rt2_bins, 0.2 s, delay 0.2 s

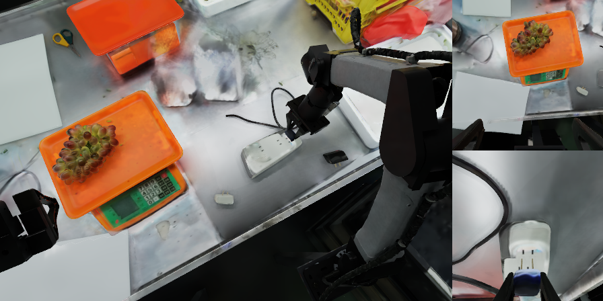R 346 -267 73, -5 23 -97, -98 -18 1, 28. L 274 256 393, 48 0 -88, 0 -100 0, 93. Camera 137 26 729, 33 -14 -93, -39 -92 0

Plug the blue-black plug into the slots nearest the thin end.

0 128 128 128 128 128 128 255 128 128 128 128 128 128 0
